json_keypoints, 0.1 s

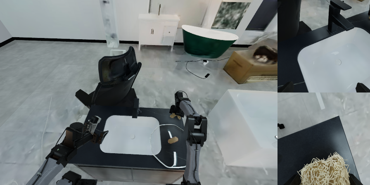R 520 -344 30, 26 -14 -96, -35 -93 4, 69. L 268 200 200, 74 -43 -51, -50 -87 0, 91. Camera -72 -36 876, 70 2 -71, 4 -100 1
{"right": {"points": [488.4, -326.7, 144.1, 535.3, -302.1, 27.6, 504.0, -385.3, 31.4]}, "left": {"points": [178.7, 251.6, 261.9, 240.2, 152.1, 200.4, 295.7, 248.1, 200.4]}}

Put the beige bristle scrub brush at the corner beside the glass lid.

{"right": {"points": [499.3, -329.2, 131.3, 543.2, -319.5, 17.5, 527.0, -364.9, 17.5]}, "left": {"points": [178.8, 251.6, 262.1, 239.9, 151.6, 200.4, 295.9, 248.4, 200.3]}}
